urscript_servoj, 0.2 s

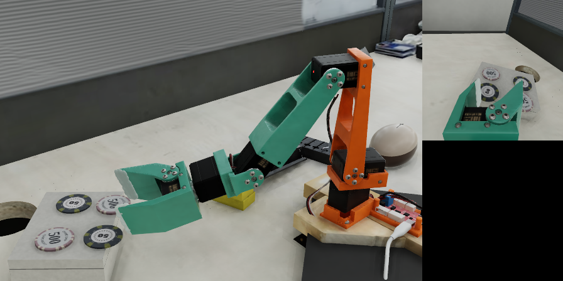R joints -22 -4 51 -37 -72, 213 88 75, 89 36 -29, 42 -89 18, 43. Camera 20 499 352, 22 -88 -42, -97 -24 -1
servoj([-0.3862, -0.0656, 0.8931, -0.6410, -1.2537])
rq_move(125)

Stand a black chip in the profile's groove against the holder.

servoj([-0.4043, -0.0051, 0.8538, -0.7250, -1.3191])
rq_move(124)
